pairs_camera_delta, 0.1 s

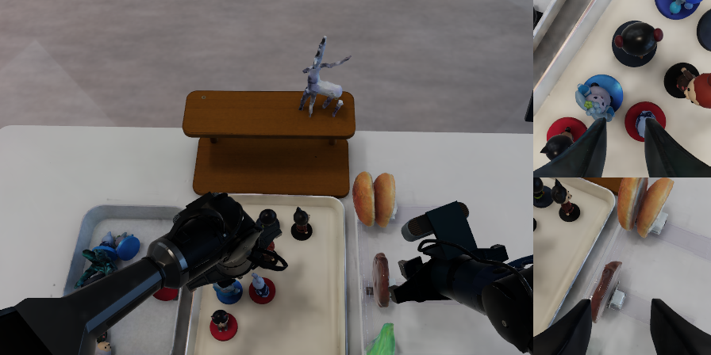R 210 115 716, -18 -1 98, 93 -32 17, 38. L -47 139 821, 0 38 93, 84 -51 21, 25. Camera 866, -4 -53 -85

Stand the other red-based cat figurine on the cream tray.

R: position x=+0 y=+0 z=+0 rotation rx=-0.1 ry=+0.0 rz=-0.1 grip=+1 | L: position x=-31 y=-4 z=-6 rotation rx=-3.8 ry=-2.7 rz=-11.7 grip=-1
